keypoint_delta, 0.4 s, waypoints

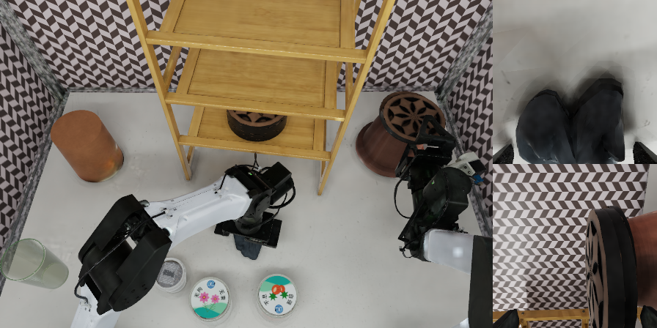R 361 635 443, 14 2 99, 0 100 -2, 95. L -5 814 283, -1 100 -1, 97 0 -25, 94. Camera 830, -1 86 51, 100 1 0

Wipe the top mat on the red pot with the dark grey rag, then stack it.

R493480461503537512499525483 L500499501495499501504499498
